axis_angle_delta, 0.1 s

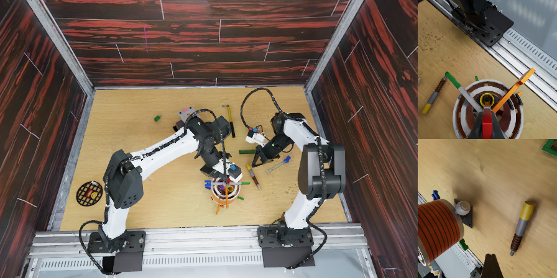R 257 -212 95, -25 54 -81, 35 -72 -59, 0. L 167 -90 172, -49 -48 -73, -69 72 -1, 8. Camera -108 -8 936, 50 -3 -86, -3 -100 1

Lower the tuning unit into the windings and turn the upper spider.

right position: -1.3 2.5 -1.0; rotation: 0.84 0.45 0.32 9.6
left position: -0.1 0.1 0.0; rotation: -0.14 0.99 -0.01 0.5; gripper: 0.0
